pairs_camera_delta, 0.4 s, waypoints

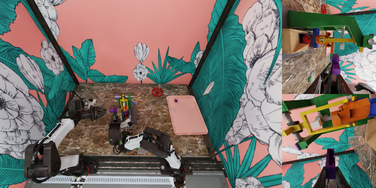R -177 136 813, -13 -79 59, -28 60 75, 16. L -246 119 819, 89 -9 46, 30 -64 -70, 32. Camera 910, 2 -63 -78

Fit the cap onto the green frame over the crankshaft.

R: position x=+2 y=+10 z=+19 rotation rx=-1.9 ry=+2.0 rz=+2.0 grip=-16 | L: position x=+2 y=+8 z=+2 rotation rx=-0.3 ry=+0.0 rz=+0.3 grip=+1
